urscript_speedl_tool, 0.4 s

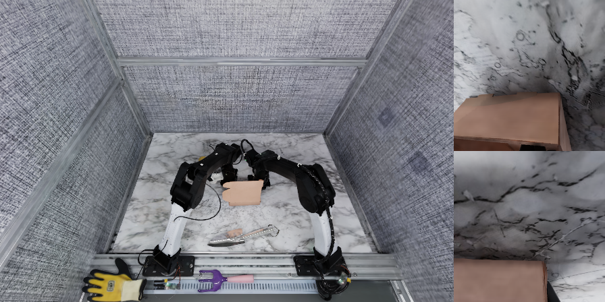R 147 866 455, -5 100 -7, 100 5 6, 22. L 27 845 454, 19 96 -22, 24 17 95, 0. Camera 881, 0 77 64, 100 0 0

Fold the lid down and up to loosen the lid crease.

speedl(in_tool([0.000, 0.000, 0.000, 0.00, 0.00, 0.00]), a=5) # right
rq_move(194) # right
speedl(in_tool([0.010, -0.007, -0.001, 0.00, 0.00, 0.00]), a=5) # left
rq_move(255) # left
